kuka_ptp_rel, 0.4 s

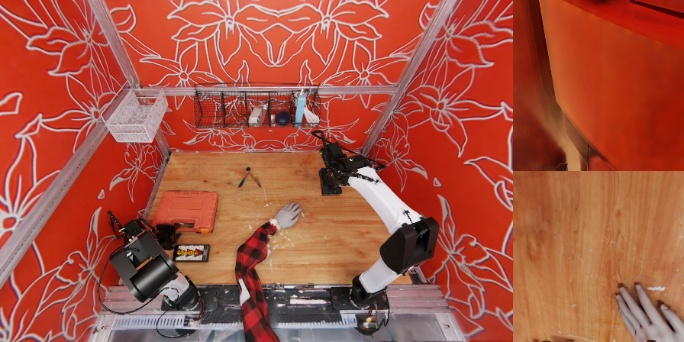R joints 18 95 92 -66 9 105, 365 -214 194, 38 -4 -93, -93 -4 -38, 56. L joints 46 83 31 -19 43 -46, 255 405 25, 64 -29 -71, 75 4 66, 34. Camera -126 65 882, 64 0 -77, -1 -100 0

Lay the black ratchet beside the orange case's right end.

R: PTP_REL {A1 0.00, A2 -0.26, A3 -0.31, A4 0.35, A5 0.06, A6 0.02}
R: GRIP(56.0)
L: PTP_REL {A1 2.11, A2 -2.12, A3 1.37, A4 -5.60, A5 0.73, A6 3.13}
L: GRIP(39.2)
